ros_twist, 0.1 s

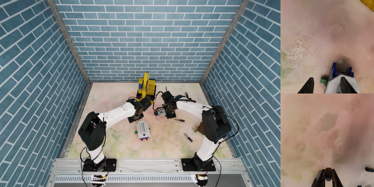R 326 -155 70, 18 0 -98, 97 15 18, 13. L 279 103 117, 31 15 -94, 46 -89 0, 45. Camera -130 62 874, 64 -1 -77, 0 -100 1

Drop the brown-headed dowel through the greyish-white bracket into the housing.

right_twist: {linear: {x: -0.107, y: 0.034, z: 0.040}, angular: {x: 0.25, y: -0.08, z: -0.28}}
right_gripper: {position: 0.000}
left_twist: {linear: {x: 0.000, y: 0.000, z: 0.000}, angular: {x: 0.00, y: 0.00, z: 0.00}}
left_gripper: {position: 0.045}
